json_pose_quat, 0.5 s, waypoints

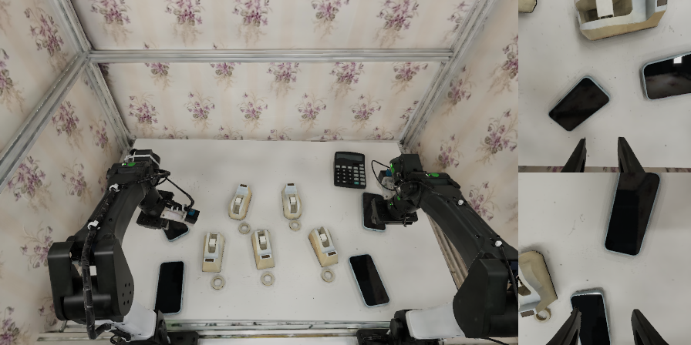R 291 -303 144, 25 0 -97, 1 -100 0, 47. L 290 303 139, 11 -9 -99, -97 23 -13, 30. Camera -135 59 870, 64 -2 -77, -1 -100 1
{"right": {"position": [0.291, -0.303, 0.144], "rotation": [0.001, -0.992, -0.004, -0.124], "gripper": 0.047}, "left": {"position": [0.290, 0.303, 0.139], "rotation": [0.017, -0.618, 0.783, -0.068], "gripper": 0.030}}

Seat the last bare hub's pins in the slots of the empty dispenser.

{"done": true}
